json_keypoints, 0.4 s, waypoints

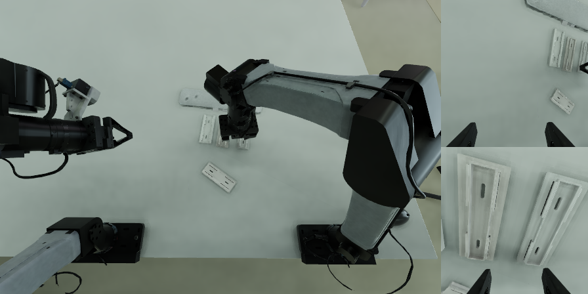R 288 -50 44, -4 -2 -100, 11 -99 2, 51. L 231 252 167, 35 -34 -87, 1 -93 37, 65. Camera 53 -2 564, 36 1 -93, 1 -100 0
{"right": {"points": [292.3, -46.7, 164.4, 284.2, -14.3, 43.8, 291.7, -84.7, 45.2]}, "left": {"points": [189.0, 292.8, 271.5, 230.9, 212.0, 182.4, 230.3, 291.2, 151.0]}}

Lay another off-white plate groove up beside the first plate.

{"right": {"points": [194.3, 13.0, 179.8, 166.2, 33.5, 59.6, 218.5, -14.1, 60.0]}, "left": {"points": [189.0, 292.8, 271.5, 230.9, 211.6, 182.6, 230.3, 291.6, 150.9]}}
